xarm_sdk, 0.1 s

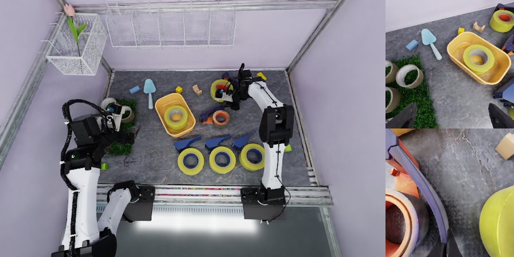R 464 -139 38, 0 58 -82, 100 -2 -1, 3. L 266 287 233, 71 -26 -65, -33 -94 1, 91. Camera 0 0 851, 38 3 -93, 2 -100 -3
right.set_servo_cartesian([463.5, -138.6, 37.7, -179.3, -35.3, 88.4])
right.set_gripper_position(29)
left.set_servo_cartesian([266.0, 287.2, 233.2, 179.3, -49.2, -18.9])
left.set_gripper_position(839)

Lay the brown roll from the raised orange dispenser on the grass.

right.set_servo_cartesian([463.2, -138.9, 63.5, -178.7, -34.8, 88.1])
right.set_gripper_position(0)
left.set_servo_cartesian([268.0, 258.7, 227.9, 179.0, -50.3, -21.5])
left.set_gripper_position(847)
